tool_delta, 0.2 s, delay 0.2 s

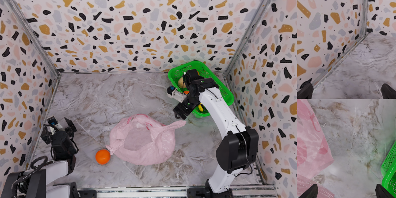R 172 748 438, -18 98 13, 65 2 76, 82. L -436 792 383, -60 18 78, 80 9 59, 94. Camera 924, 1 83 56, 100 -1 0

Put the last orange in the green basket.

R547368517504511476512 L509472511511499498500
